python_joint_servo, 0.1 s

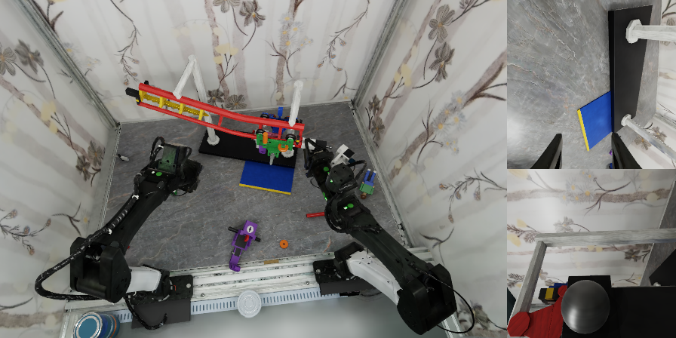R joints 21 50 29 23 9 92, 330 -206 292, 98 21 1, 0 3 -100, 19. L joints -21 81 61 -33 7 -87, 341 155 162, 51 -31 -80, 71 -37 60, 43. Camera -129 -4 961, 50 -3 -86, -10 -99 -2
right.servo_j([0.361, 0.870, 0.507, 0.396, 0.149, 1.603])
right.gripper.move(0.019)
left.servo_j([-0.371, 1.415, 1.064, -0.572, 0.121, -1.514])
left.gripper.move(0.043)

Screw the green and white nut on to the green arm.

right.gripper.move(0.004)
left.servo_j([-0.281, 1.516, 1.126, -0.754, 0.136, -1.379])
left.gripper.move(0.044)
